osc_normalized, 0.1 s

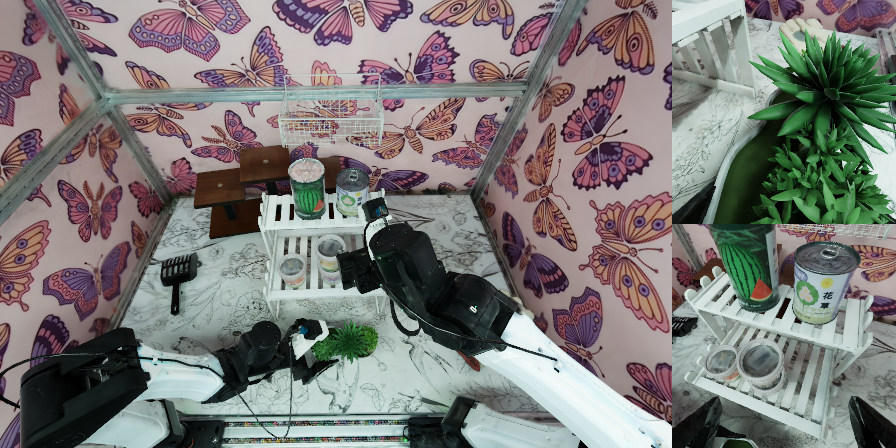R 270 -103 340, 80 33 -50, 38 -93 0, 91. L 175 -27 75, 30 -86 -41, -94 -34 3, 78. Camera -53 -51 802, 64 0 -77, -1 -100 -1

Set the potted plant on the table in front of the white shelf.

[0.000, 0.000, 0.000, 0.000, 0.000, 0.000, -0.99, 0.001, 0.002, -0.023, 0.000, 0.000, 0.000, -0.46]
